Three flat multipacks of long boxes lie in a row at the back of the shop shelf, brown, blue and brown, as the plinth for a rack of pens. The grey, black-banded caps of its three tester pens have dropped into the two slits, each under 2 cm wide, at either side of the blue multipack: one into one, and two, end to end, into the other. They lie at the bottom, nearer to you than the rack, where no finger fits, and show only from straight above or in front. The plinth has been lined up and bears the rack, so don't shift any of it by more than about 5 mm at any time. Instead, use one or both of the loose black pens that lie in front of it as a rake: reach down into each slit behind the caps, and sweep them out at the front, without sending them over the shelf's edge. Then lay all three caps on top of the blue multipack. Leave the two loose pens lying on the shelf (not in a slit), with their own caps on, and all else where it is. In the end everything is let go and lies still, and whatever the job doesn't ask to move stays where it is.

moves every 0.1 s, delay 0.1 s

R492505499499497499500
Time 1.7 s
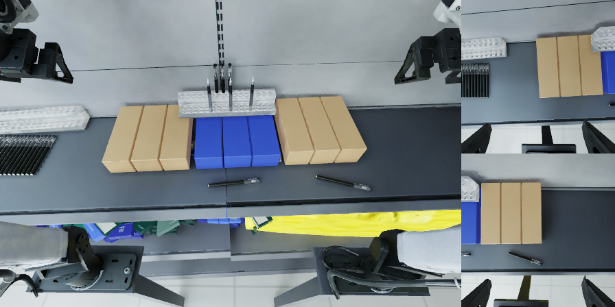C554 R589570341502590544600497503092 L411568341497588548600503500092

R484510497497493497500
R474517495496489495491
R468519494496486493491
R473514494497488493500
R474514495498488492494
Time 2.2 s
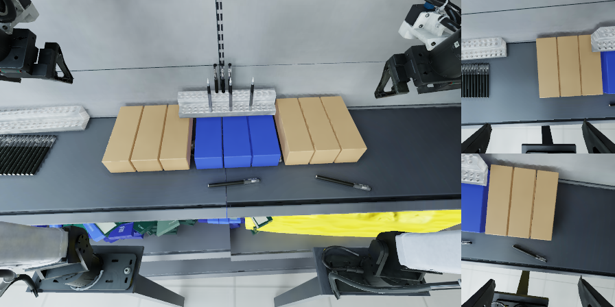C554 R580577339499593537598494517084 L411568341497588548600503500092

R473516495498487491494
R476514495498489493500
R476514495497489493494
R473516496497488492494
R476515497497490493500
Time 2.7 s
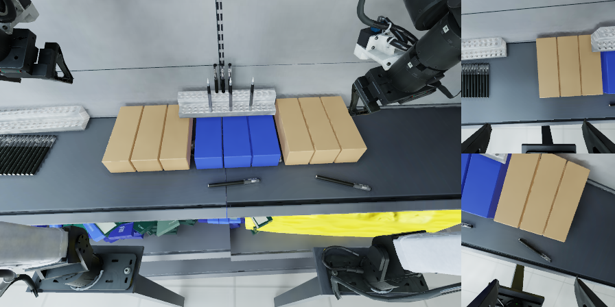C554 R569584337501595531592487537075 L411568341497588548600503500092

R475518497496489493494
R473520498496488492494
R476518498497489493500
R475519498496489493494
R472520498496488492494
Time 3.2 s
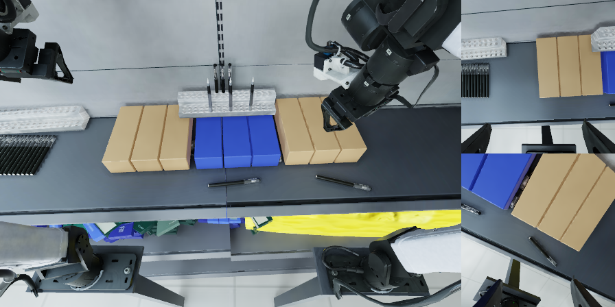C554 R557592335505597524581482556065 L411569341497588548600503500092

R475518498496489493500
R475520498496489493494
R472520498496487493494
R475518498496488494500
R473520497496487493494
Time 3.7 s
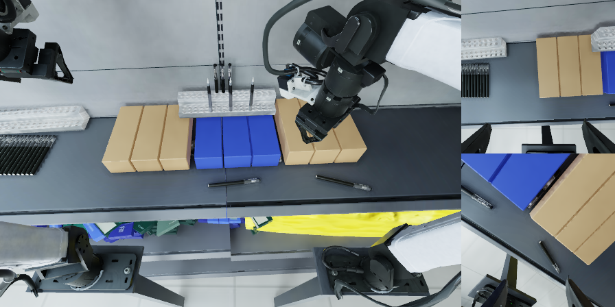C554 R547599333509598518569481570058 L411569341497588548600503500092

R470520498496486493494
R472517498497486494500
R471517500497486494494
R467514501498484494494
R468512502499485496500
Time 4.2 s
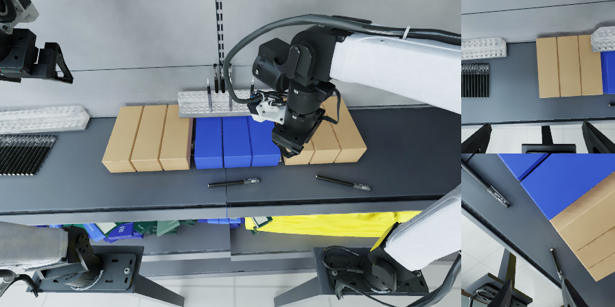C554 R535609330517598510552482583047 L411569341497588548600503500092

R466512502498485496494
R464512503498484496494
R465511503499485496500
R466514500497484495500
R464514500497483495500
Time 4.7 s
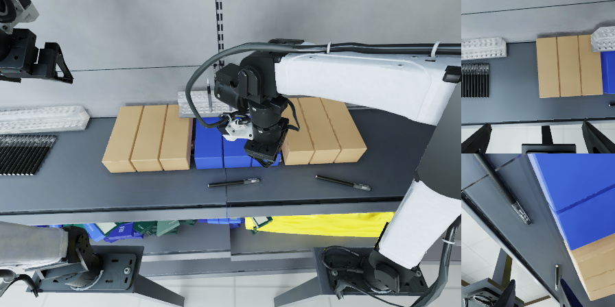C554 R524617330522597507536485592042 L411569341497588548600503500092

R467512501498485496500
R466515499497484496493
R464515499496483495493
R467513500497484496500
R467515499496484495500
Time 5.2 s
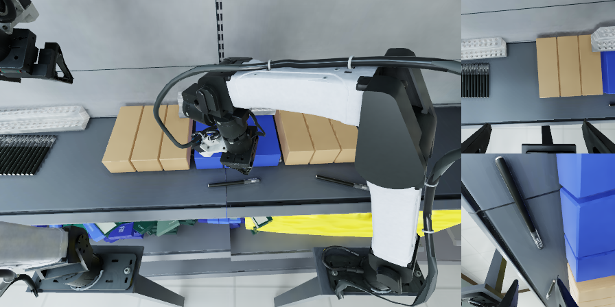C554 R512624329528596505517489598036 L411569341497588548600503500092

R469514499496484496500
R467514500497484497500
R478509499498488498500
R480506500499490498495
R482504501499491498495
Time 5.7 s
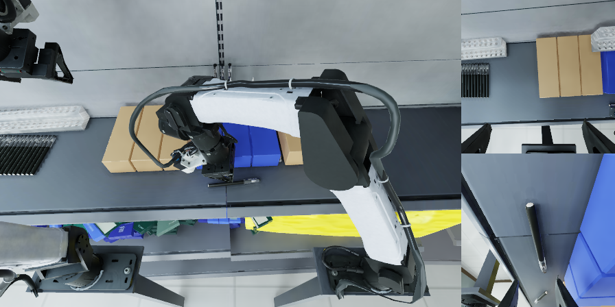C554 R502631328534594504501495600034 L411569341497588548600503500092

R480507501499491499500
R483508499499491498500
R485506499499492499500
R486504500499493499500
R487503500499493499500
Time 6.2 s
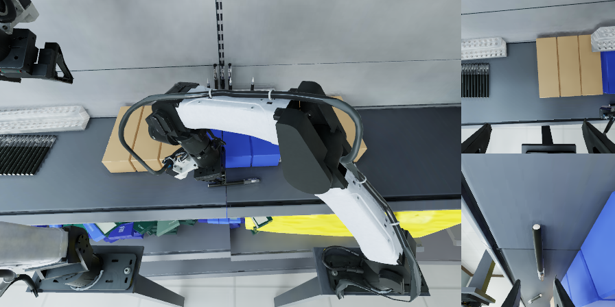C554 R498633328537593504493498600031 L411569341497588548600503500092

R487504500500493499500
R487505499500494500500
R490503499500495500500
R492501500500496500500
R494500500500497500500
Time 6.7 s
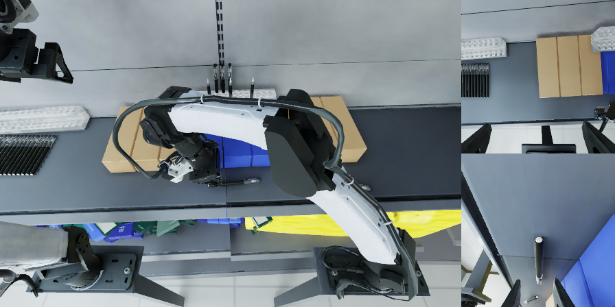C554 R495635327538592504489500599031 L411569341497588548600503500092

R494500501501497501500
R494500500501497500500
R495500500
R495500500
R498500500
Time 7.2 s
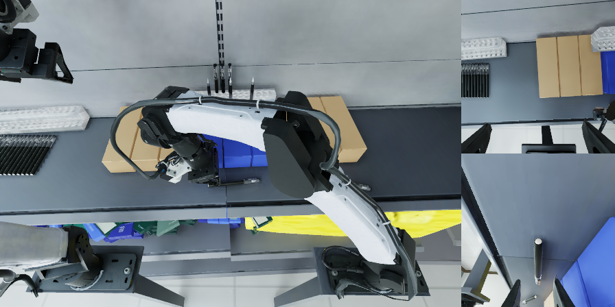C554 R494635328538592505487499599031 L411569341497588548600503500092

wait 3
R500502500
R501503500
R502506500
R502509500
R504509499
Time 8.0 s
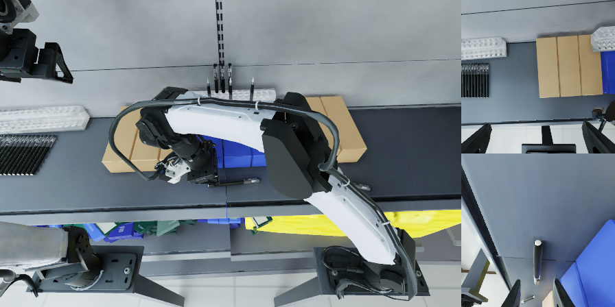C554 R493635328537593507486499599031 L411569341497588548600503500092

R507510498
R507511498
R507509498
R506508498
R506509499
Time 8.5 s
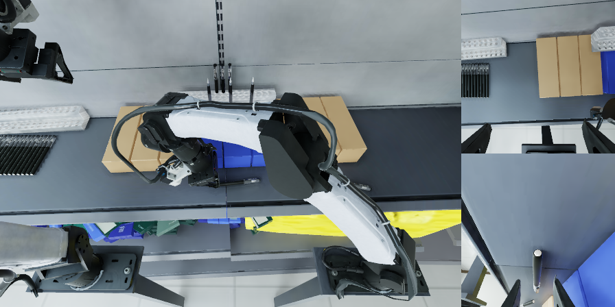C554 R493638328538592507486499599031 L411569341497588548600503500092

R505508499
R506508499
R505509499
R506509498
R506510499
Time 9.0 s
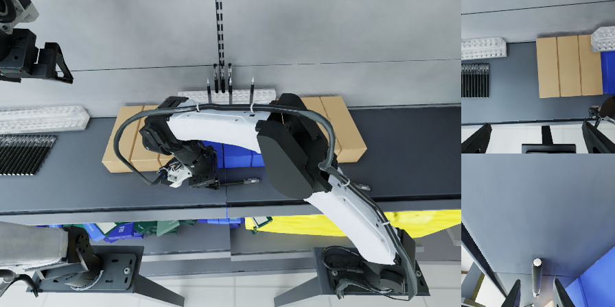C554 R493641328537593507486498599031 L411569341497588548600503500092

R506511498
R506510498
R507511498
R507513498
R507512498
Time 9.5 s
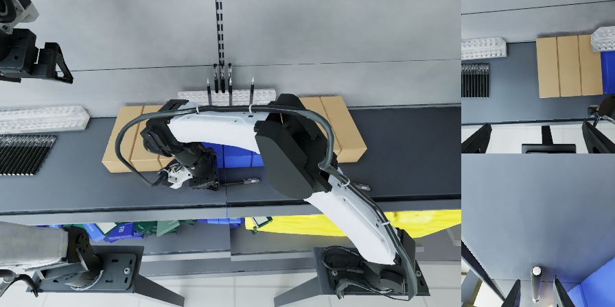C554 R493643328537593507486498599031 L411569341497588548600503500092

R507513498
R507515498
R508514498
R500500500500500500500
hold
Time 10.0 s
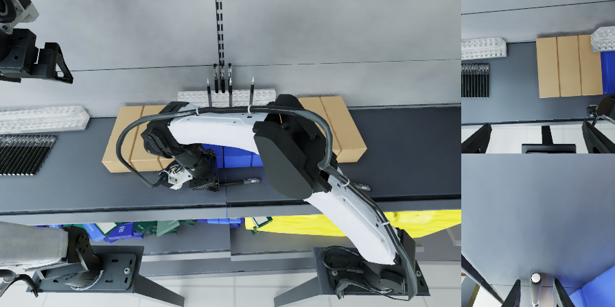C554 R493644328536593508485498599031 L411569341497588548600503500092

R500500500
hold
R499500501500500501469
R499500501500500501469
R499500500500500501490
R499500500500500501491
R500499500500500500491
R500498500
R498480500501502503491
R497462500502503505491
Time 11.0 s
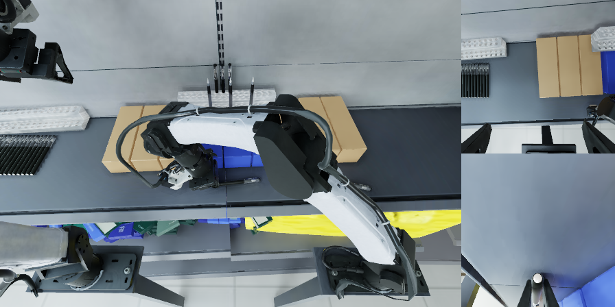C554 R493643328536593508485498599010 L411569341497588548600503500092

R493455499505507512491
R487453500509510520491
R487454499510513523491
R493459494508514521491
R495468492507515520491
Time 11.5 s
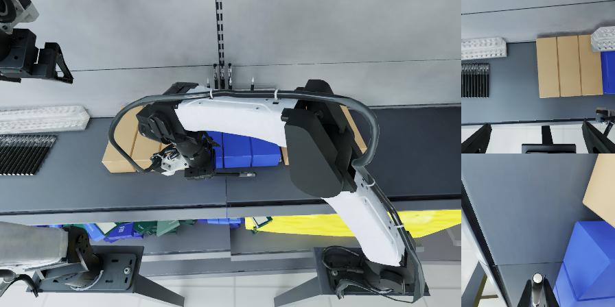C554 R489632330520597515493486599010 L411569341497588548600503500092

R497472490506515519491
R497471490506515520491
R496470491506515520491
R496469491506515521491
R497471492506515521491
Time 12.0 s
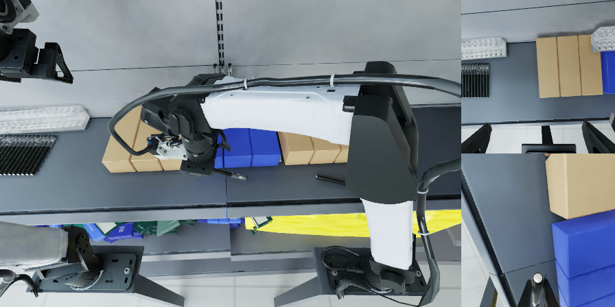C554 R483622329494596526515475596010 L411569341497588548600503500092

R498472492506515520491
R499472493506515520491
R499472494507515520491
R500473495507516520491
R501472496507516520491
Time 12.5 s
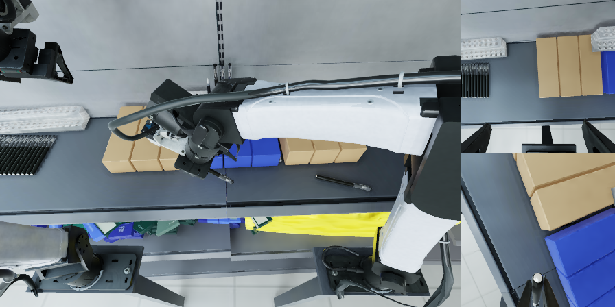C554 R478615327473589536534473590010 L411569341497588548600503500092

R502473497507516520491
R502473498507516520491
R502473498507516520491
R502473498508516520491
R503473499508516520491
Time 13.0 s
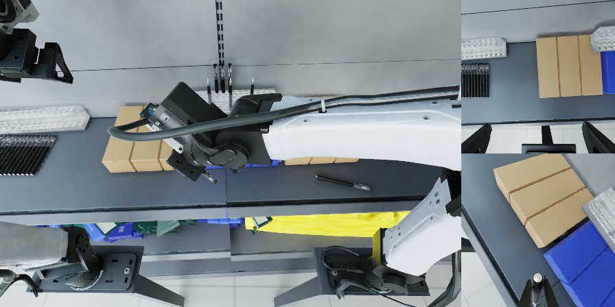C554 R473606326457575551554476581010 L411569341497588548600503500092

R504473500507517520491
R505472501507517521491
R505474507507517521491
R506476511508517521491
R510483516506514516491
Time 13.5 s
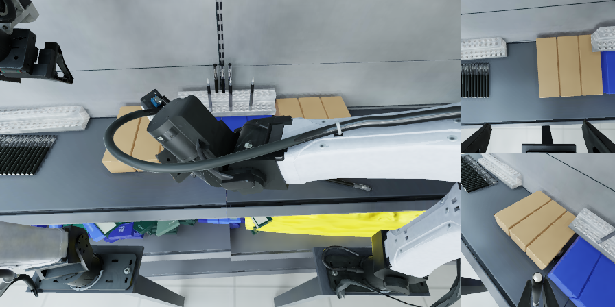C554 R468596327447554565571486569010 L411569341497588548600503500092

R512491515504511511491
R512494513502509508491
R511495512502508507491
R511497513501507507491
R512500514501507506491
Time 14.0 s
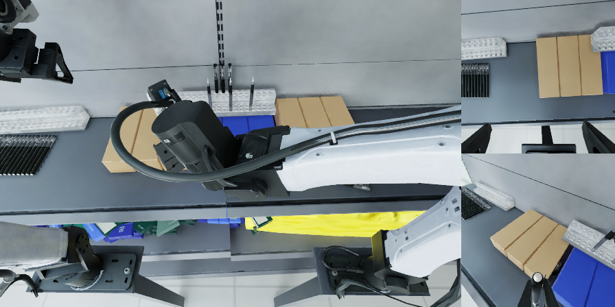C554 R467592330446542573578492562010 L411569341497588548600503500092

R512502515501507505491
R511503513500506504491
R511505510499505502491
R510507507499504501491
R509508506499504500491
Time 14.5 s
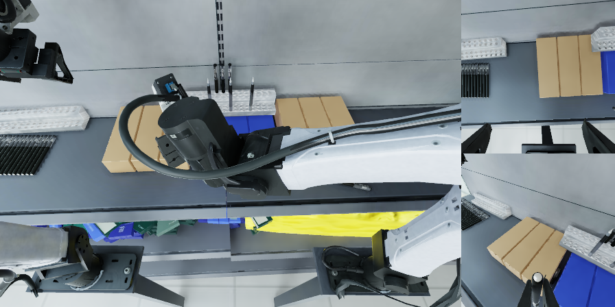C554 R467590333446537576580496559010 L411569341497588548600503500092

R509507506499504500491
R509507506499504500491
R508506505499503500491
R505503503
R502500501
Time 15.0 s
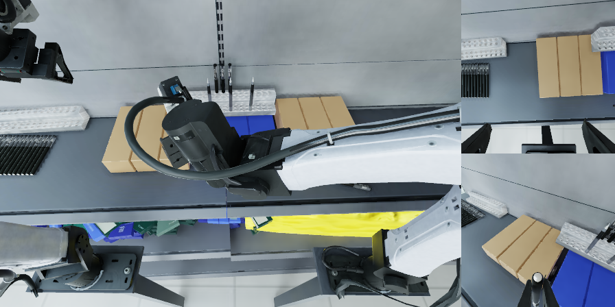C554 R470592335449538577582495557010 L411569341497588548600503500092

R501498500
R501498500
R500498500
R500497500
R500497500
R500497500
R500498500
R500497500
R500498500
R500498500
R500498499
R500498499
R500498499
R500498499
R500498499
R500498499
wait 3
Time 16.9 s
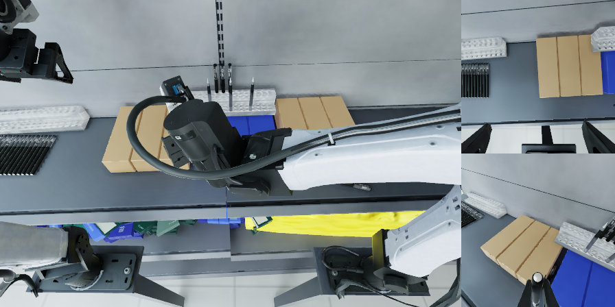C554 R470592335449538577583496556010 L411569341497588548600503500092

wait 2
R500500508500500501491
R500500515501500501491
R501502529502499502491
R501506538503498501491
R499513529501497498491
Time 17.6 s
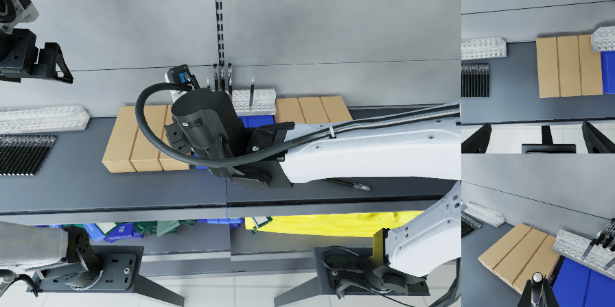C554 R471586343448530580584502554010 L411569341497588548600503500092

R496522528501496495491
R493522531501495496491
R494520526501496496491
R494517530501496497491
R491511531502496499491
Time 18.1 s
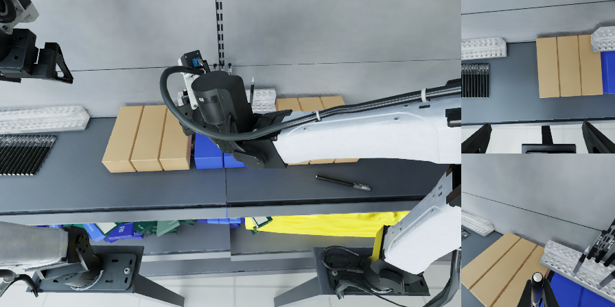C554 R473590355449529581584500554010 L411569341497588548600503500092

R492509529502496499491
R491506527502496500491
R489502524502496501491
R489501523502496501491
R490503521501497500491
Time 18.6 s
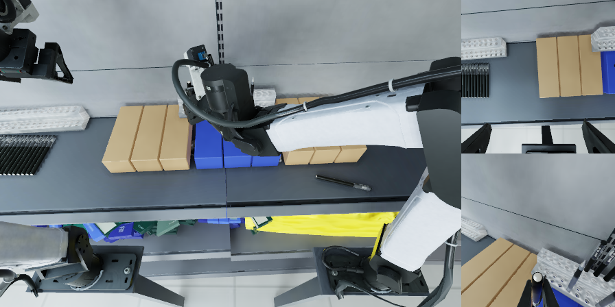C554 R473592365448526581584500554010 L411569341497588548600503500092

R490503518501497500491
R490502513501497500491
R490502512501497499491
R490502513501497499491
R491503514
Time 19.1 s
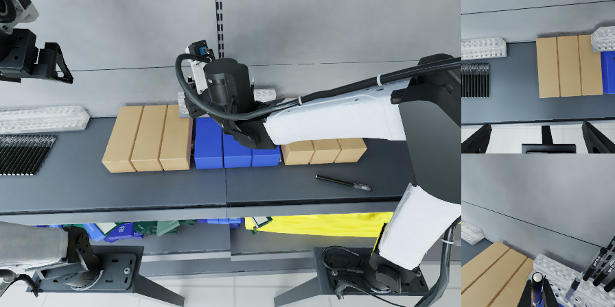C554 R473591370447524581584500555010 L411569341497588548600503500092

R492504515
R491504514
R491503511
R491504507
R491505506
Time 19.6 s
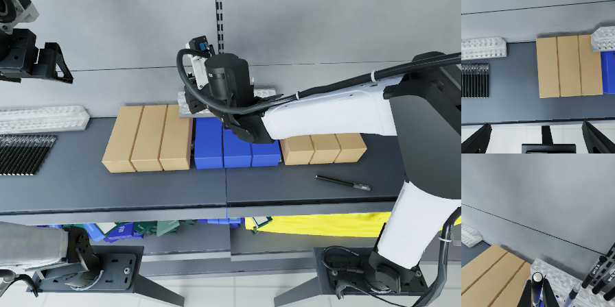C554 R473591373446524581583500555010 L411569341497588548600503500092

R492505506
R492505506
R494505504
R497502503
R498500501
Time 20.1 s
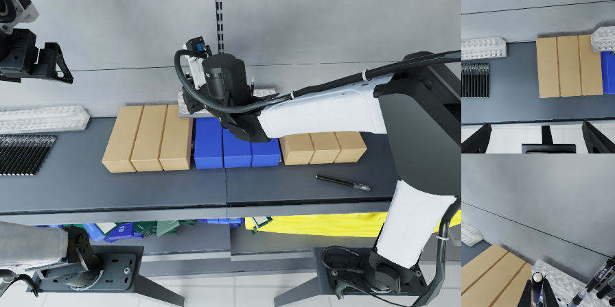C554 R471592374445524580583500556010 L411569341497588548600503500092

hold
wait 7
R500503500
R500506500499500499491
R500512500497500497491
R501516499496500496491
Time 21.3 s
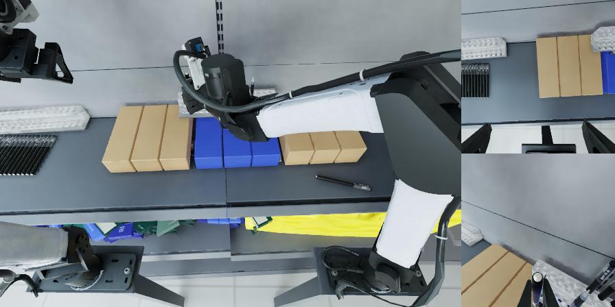C554 R470594374445526580582499557010 L411569341497588548600503500092

R499519500497500496491
R498520502498500497491
R497523502498500497491
R497522502498500498491
R497520502498500499491
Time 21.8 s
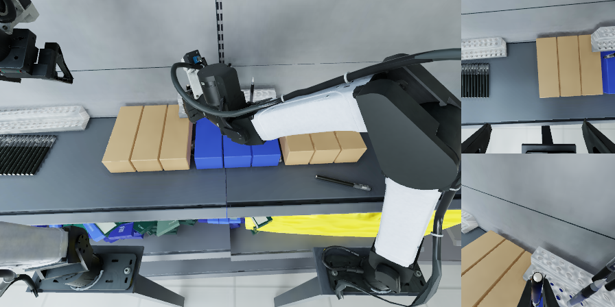C554 R470602374447533578582497557010 L411569341497588548600503500092

R497524502498500498491
R498529501497500497491
R499526501498500497491
R499518501
R500514501499500499491
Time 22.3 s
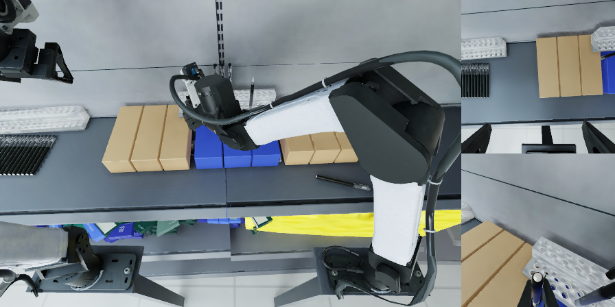C554 R469611375448536577582496557010 L411569341497588548600503500092

R501509498
R501503496
R501500493
R501499489
R502499484
R504499480
R504499474
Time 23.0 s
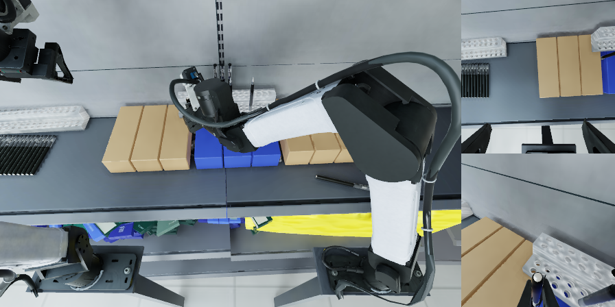C554 R468614375448537577582495558010 L411569341497588548600503500092

R505498472
R505494473
R507494474500502502491
R507494474500502502491
R507494474500502502491
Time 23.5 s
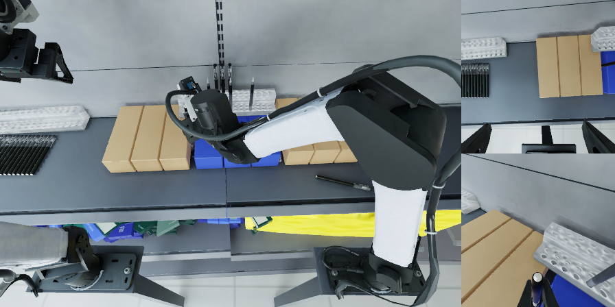C554 R468615367448538576581494558010 L411569341497588548600503500092

R507494474500502502491
R507494474500502503491
R507494474500502503491
R507494474500503503491
R507494474500502502491
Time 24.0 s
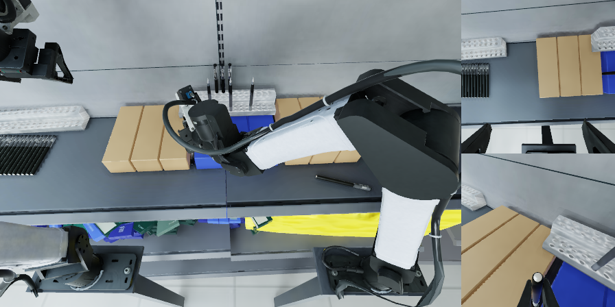C554 R468615359448538576581493558010 L411569341497588548600503500092

R508494474500502502491
R508493475500502503491
R508493475500503503491
R508493476500503503491
R509493476500503503491
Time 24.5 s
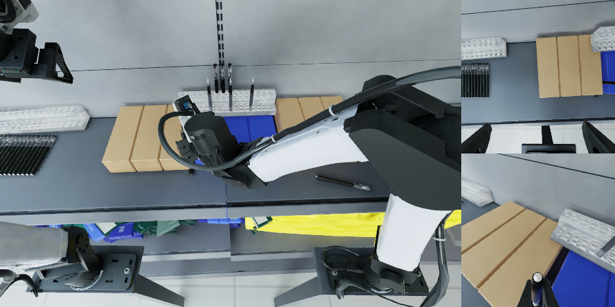C554 R468616351448539576581493559010 L411569341497588548600503500092

R509493476500502503491
R509493476500502503491
R509493476500502503491
R509493476500503503491
R509491478500503503491
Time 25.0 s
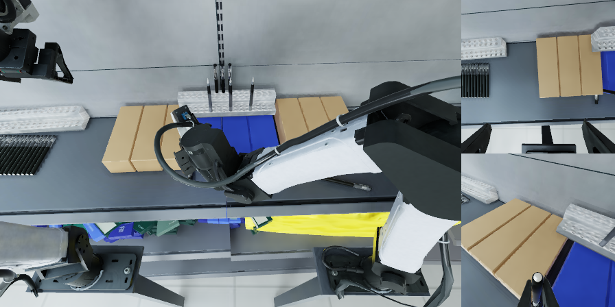C554 R469615344448538576581493558010 L411569341497588548600503500092

R509490480500502503491
R509484482500502503491
R510479483500502502491
R509474483500502503491
R508469483501502504491
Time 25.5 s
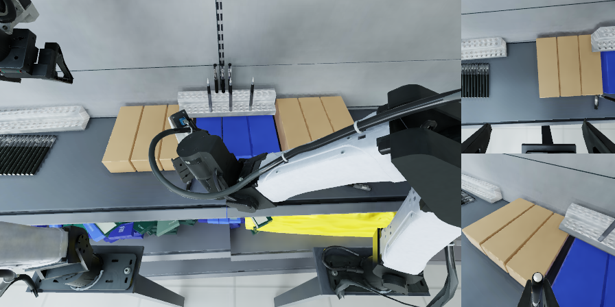C554 R469612338449539576581492558010 L411569341497588548600503500092

R516462475501503505491
R523455468501504505491
R535459474501506507491
R546472486501508507491
R554491495500510503491
